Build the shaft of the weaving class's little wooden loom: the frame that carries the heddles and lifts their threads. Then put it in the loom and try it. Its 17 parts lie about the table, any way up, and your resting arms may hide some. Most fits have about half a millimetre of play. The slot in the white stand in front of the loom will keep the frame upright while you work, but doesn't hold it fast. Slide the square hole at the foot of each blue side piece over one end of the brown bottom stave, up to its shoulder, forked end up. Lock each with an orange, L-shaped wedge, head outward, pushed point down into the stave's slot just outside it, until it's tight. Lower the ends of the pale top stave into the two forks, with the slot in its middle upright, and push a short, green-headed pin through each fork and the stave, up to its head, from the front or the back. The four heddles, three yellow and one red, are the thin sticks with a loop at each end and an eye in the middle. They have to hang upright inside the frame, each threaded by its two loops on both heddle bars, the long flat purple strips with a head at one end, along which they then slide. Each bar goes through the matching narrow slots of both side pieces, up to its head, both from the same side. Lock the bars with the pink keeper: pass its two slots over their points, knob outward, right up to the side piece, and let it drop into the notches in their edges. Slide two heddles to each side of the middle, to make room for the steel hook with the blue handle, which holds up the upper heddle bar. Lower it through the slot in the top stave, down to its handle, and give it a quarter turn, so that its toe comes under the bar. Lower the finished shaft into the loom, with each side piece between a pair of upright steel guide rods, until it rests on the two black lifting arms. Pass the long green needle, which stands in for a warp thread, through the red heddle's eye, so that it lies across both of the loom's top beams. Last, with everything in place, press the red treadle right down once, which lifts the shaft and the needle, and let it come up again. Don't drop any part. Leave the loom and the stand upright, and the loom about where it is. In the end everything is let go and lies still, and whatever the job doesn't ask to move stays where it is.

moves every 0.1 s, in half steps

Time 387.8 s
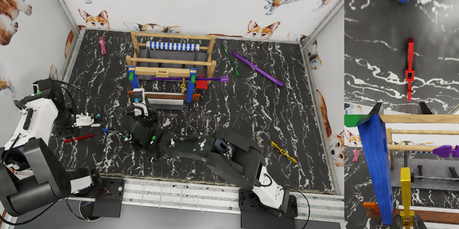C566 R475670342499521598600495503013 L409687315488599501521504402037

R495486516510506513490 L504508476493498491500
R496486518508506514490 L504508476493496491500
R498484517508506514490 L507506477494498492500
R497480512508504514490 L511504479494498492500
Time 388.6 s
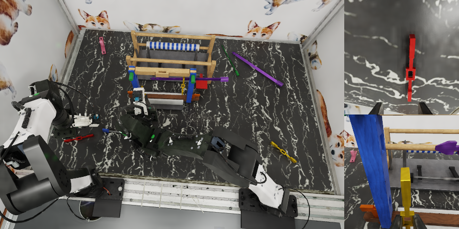C566 R475672344500520598600495501013 L408688315488599501522504402037

R496478505507502512490 L513502477491498492500
R496478505507502512490 L513502477491498492500
R496478505507502512490 L514500479492500493500
R496478505507502512490 L514498479494500492500
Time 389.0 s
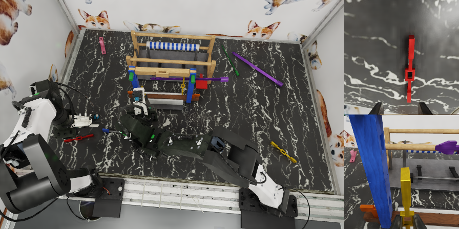C566 R475672344500520598600495501013 L408688314489599500522503402037

R496478505507502512490 L514498479494498492500
R496480505507502512490 L514498479494498492500
R498484504506502508490 L514498479494498492500
R500488503505502506490 L514498479494498492500
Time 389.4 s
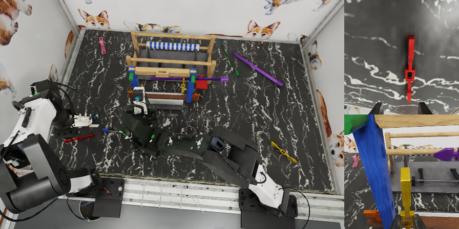C566 R475670345500518598600499500013 L408688314489599500521503402037

R500494503 L514498479494498492500
R501496502 L514498479494498492500
L512498480494498495500
L509498483495500496500
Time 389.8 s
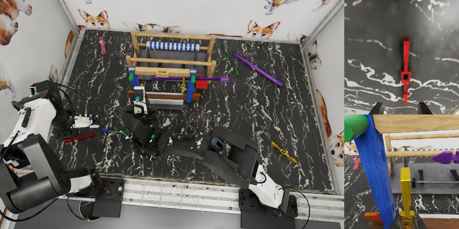C566 R475669345500517599600500500013 L409688313491600499522501402037

L506498488
L505498491
L504496492
L504496492
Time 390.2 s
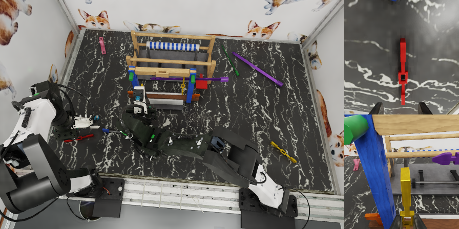C566 R475669345500517599600501500013 L409689313491600498522500402037

L504496495
L504496495
L504496495
L504496495
L504498495
L504496495
L502498496
L502498496
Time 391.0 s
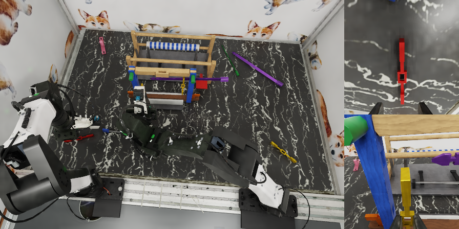C566 R475669345500517599600501499013 L409688312491600498522500402037

L502498496
L502498496
L502498496
L502498496
R497504500499498498490 L502498496
R494506499497496500490
R494506502496496498490 L498510501
R493506508498494497490 L496520505503500500500
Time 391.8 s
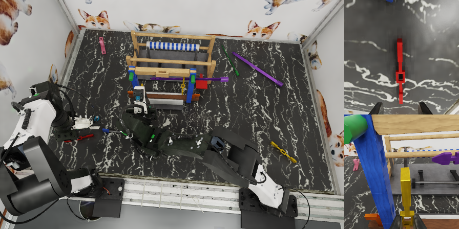C566 R475669345500517599600501499013 L409688312492600497522499402037

R494508515496494495490 L495532506
R493508521496494495490 L493540511
R493504523495496496490 L490546513
R490498526 L489550516
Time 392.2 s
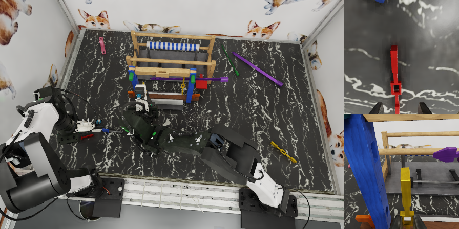C566 R476672348501518598600497499013 L410694310492600497522499402037

R486492518 L489536516
R490484520501496504490 L491532515504500502500
R492482522501496504490 L493528511503500500500
R491480517502496506490 L494526505
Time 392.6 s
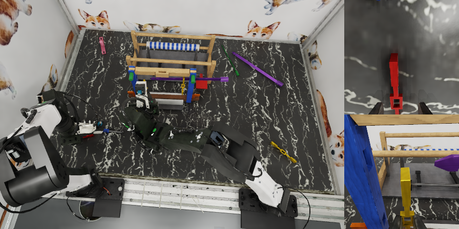C566 R477671351502519598600497499013 L409699310492600497522499402037

R495478514502496506490 L495518506
R498476507502496506490 L495510509
R502476503502496506490 L495508509
R504476499502496506490 L496508508
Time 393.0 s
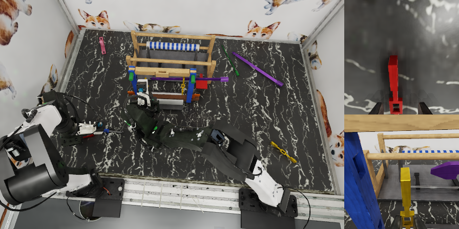C566 R478672353502519598600497498013 L409700311492600498522499402037

R507474499502496506490 L496508505
R507468502503498508490 L496508505500500500495
R504462505505498509490 L496506505498500501495
R501458504505498509490 L496506505498500501491
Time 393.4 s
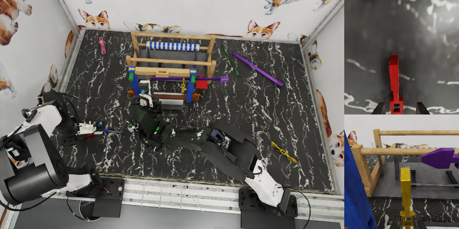C566 R480674353503519598600496497013 L409700311492600498522499402031

R498458501505496509490 L496506505498500501494
R497460500505496509490 L496506505
R494460499505496509490 L496506505
R494456499503496510490 L495504506
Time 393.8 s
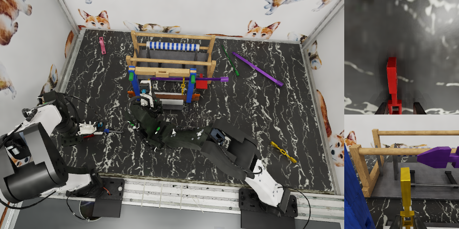C566 R480674353503519598600495497013 L409700310493600497522498402027

R493456501503496510490 L495502506
R493456501503496510490 L495502506501498502494
R494456499503496510490 L495502506501498502494
R494456499503496510490 L496502508
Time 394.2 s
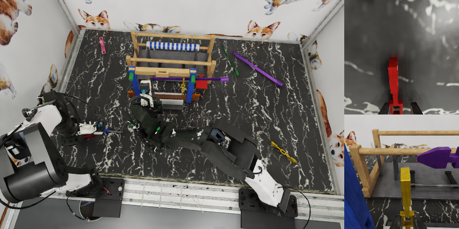C566 R480674353503519598600496497013 L409700310493600497522498402022

R494456499503496510490 L496502508
R492456499503496510490 L496502508
R494458499503496510490 L495502506
R494460499503496508490 L495502506501500502477
R494462499503496508490 L496500508501500502477
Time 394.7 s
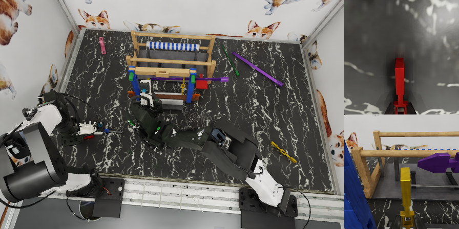C566 R480673353503518598600496498013 L409700311493600497522498402012

R494464499503498508490 L496500505501500502488
R494464499503498508490 L496500505501500502488
R494464499503498508490 L496500505501500502488
R497464500503498508490 L496500505
R497464500503498508490 L496500505
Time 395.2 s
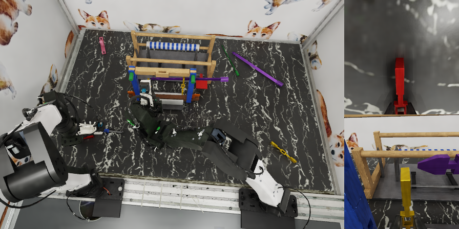C566 R480672353503518598600497498013 L409700311493600497522498402012

R494468499503498508490 L496500505
R497474500502498506490 L496500505
R497478500502498506490 L496500505
R497478500502498506490 L496500505
R497478500502498506490 L496500505
R494478499502498506490 L496500505
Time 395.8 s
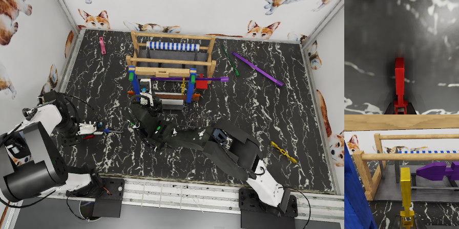C566 R480671353502518598600497498013 L409700311493600497522498402012

R497478500502498506490 L495500504
R497478500 L495500504
R496482498 L497500502
R497484500 L498500504
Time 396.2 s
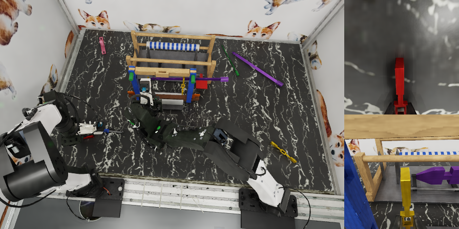C566 R480670353502518598600498498013 L409700311493600496522498402012

R497484500
R497484500
R497484500
R497484500
R497484500
R497486500
R497490500
hold
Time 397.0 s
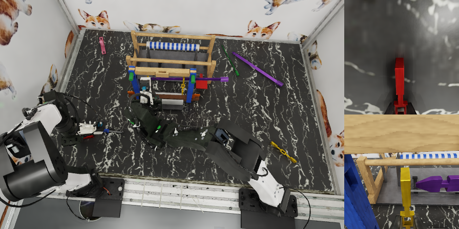C566 R480668353501517599600499499013 L409700311493600496522498402012

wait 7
R503502500
R507502499
R512502499
R517502499
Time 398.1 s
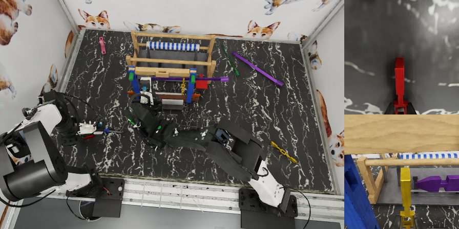C566 R480668353501517599600500499013 L409700311493600496522498402012

R520502500
R523500500
R517500499
R514502499
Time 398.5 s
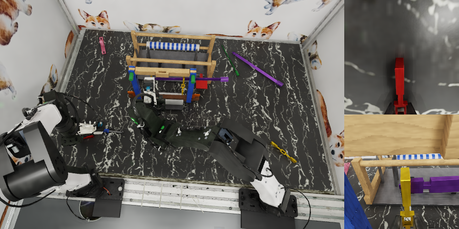C566 R483668353501517599600501499013 L409700311493600496522498402012

R514502499
R513504500
R510504500
R507502499
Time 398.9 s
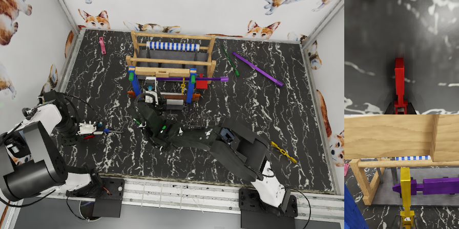C566 R484668353501517599600501499013 L409700311493600496522498402012

R506504498
R506504498
R504504499
R504504499
R504504499
R504504499
R504504499
R504504499
R504504499
hold
